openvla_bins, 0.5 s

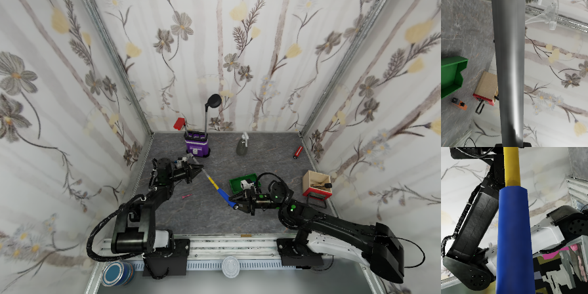R 45 215 643, -100 2 8, 6 84 54, 24. L -99 105 821, 87 -25 43, 4 -83 -55, 11. Camera 897, 1 -63 -78

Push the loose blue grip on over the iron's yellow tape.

117 127 133 131 135 139 0 128 128 128 128 129 128 0
